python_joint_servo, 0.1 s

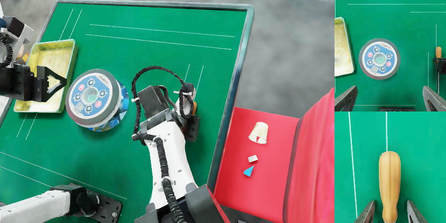R joints 43 109 68 -35 13 41, 309 6 298, 33 0 -94, 1 -100 0, 45. L joints 13 78 99 -85 6 11, 275 273 581, 46 0 -89, 1 -100 0, 94. Camera 173 -168 956, 22 34 -91, 29 -92 -27
right.servo_j([0.753, 1.897, 1.179, -0.603, 0.228, 0.711])
right.gripper.move(0.045)
left.servo_j([0.220, 1.358, 1.728, -1.479, 0.099, 0.185])
left.gripper.move(0.094)

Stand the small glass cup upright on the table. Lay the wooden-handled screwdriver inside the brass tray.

right.servo_j([0.756, 1.872, 1.199, -0.651, 0.231, 0.713])
right.gripper.move(0.046)
left.servo_j([0.177, 1.337, 1.685, -1.448, 0.077, 0.143])
